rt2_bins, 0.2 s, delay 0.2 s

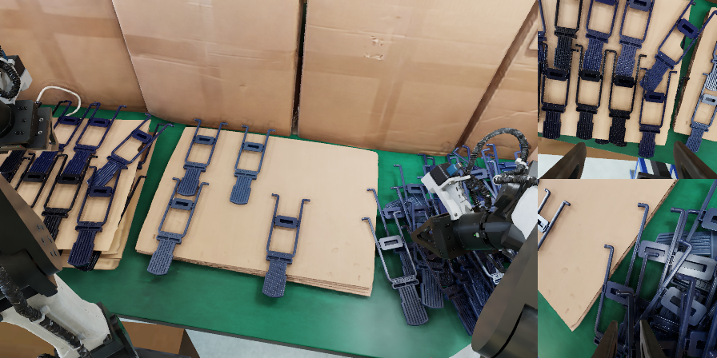R 290 -242 82, 31 52 -79, 55 -78 -29, 20. L 261 422 230, 32 7 -94, 23 -97 1, 76. Camera -111 -32 728, 59 10 -80, 16 -99 0

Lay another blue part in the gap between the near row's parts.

0 126 130 124 128 130 129 200 128 128 128 128 128 128 48
